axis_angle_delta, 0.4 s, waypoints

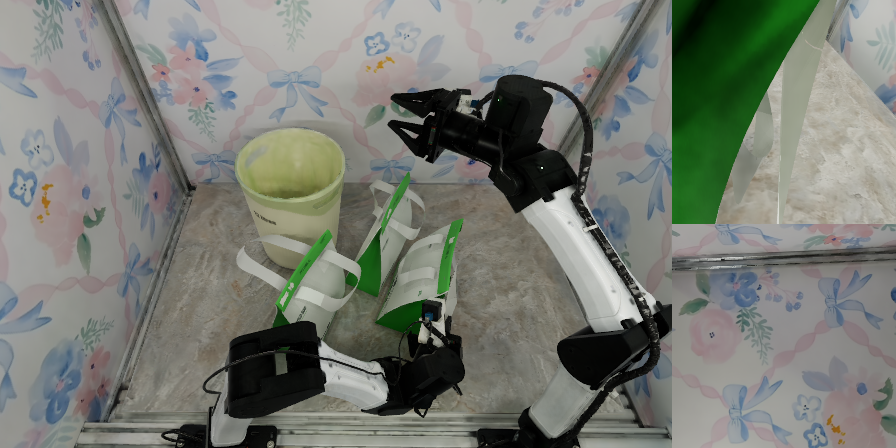R 408 -13 528, 56 83 -3, -5 0 -100, 46. L 210 -144 154, 85 -48 -23, -39 -86 34, 0. Camera -143 84 899, 64 1 -77, 1 -100 0

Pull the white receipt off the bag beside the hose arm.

right position: 0.0 0.0 -0.1; rotation: -0.53 0.11 -0.84 0.5
left position: 0.0 0.2 -1.8; rotation: 0.98 -0.01 -0.18 1.7; gripper: 0.0
